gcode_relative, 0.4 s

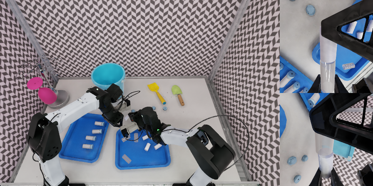R 340 -3 129, 64 64 -42, 28 32 91, 15. L 287 56 129, -5 -28 -96, -66 -71 24, 22. Camera -124 -63 881, 64 1 -77, 0 -100 -1

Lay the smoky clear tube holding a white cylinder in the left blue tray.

T1 G91 G1 X-6.1 Y7.0 Z-0.4 A-0.3 B-0.4 C0.8 S13.5
T2 G91 G1 X-0.6 Y0.7 Z-0.1 A0.1 B0.1 C0.0 S17.5
